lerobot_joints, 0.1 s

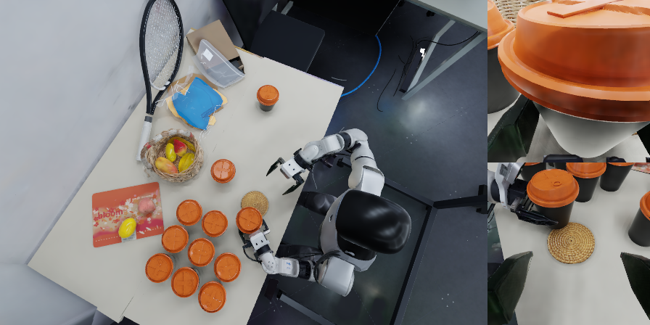R joints -22 -57 -5 -46 65 61 22, 229 -58 131, 38 76 -52, 88 -47 -4, 81. L joints 1 0 16 -25 6 17 -55, 271 90 48, 76 -62 -20, -63 -78 1, 70. Camera 277 126 955, 11 -24 -96, -91 -41 0
{"right_j1.pos": -22.2, "right_j2.pos": -56.9, "right_j3.pos": -4.9, "right_j4.pos": -45.8, "right_j5.pos": 64.7, "right_j6.pos": 60.9, "right_j7.pos": 22.0, "right_grip.pos": 99, "left_j1.pos": 0.8, "left_j2.pos": 0.5, "left_j3.pos": 16.2, "left_j4.pos": -24.8, "left_j5.pos": 6.2, "left_j6.pos": 17.1, "left_j7.pos": -55.1, "left_grip.pos": 86}

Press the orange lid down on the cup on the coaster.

{"right_j1.pos": -11.4, "right_j2.pos": -56.2, "right_j3.pos": -10.6, "right_j4.pos": -48.9, "right_j5.pos": 60.3, "right_j6.pos": 55.4, "right_j7.pos": 23.6, "right_grip.pos": 100, "left_j1.pos": 2.1, "left_j2.pos": 0.1, "left_j3.pos": 20.3, "left_j4.pos": -24.7, "left_j5.pos": 4.0, "left_j6.pos": 14.7, "left_j7.pos": -54.5, "left_grip.pos": 73}
